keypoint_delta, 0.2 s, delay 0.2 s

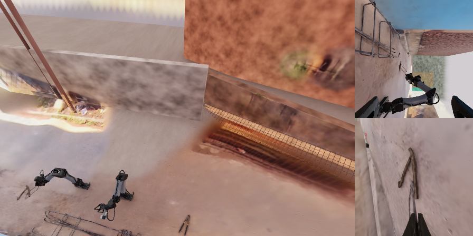R -1794 2149 911, -80 59 -4, 56 78 26, 5. L -882 2033 582, -96 2 -27, -1 -100 -2, 92. Camera 2292, 0 71 70, 100 0 0

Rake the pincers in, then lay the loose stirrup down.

R559496513511517510507507508 L500500500500496500500505500
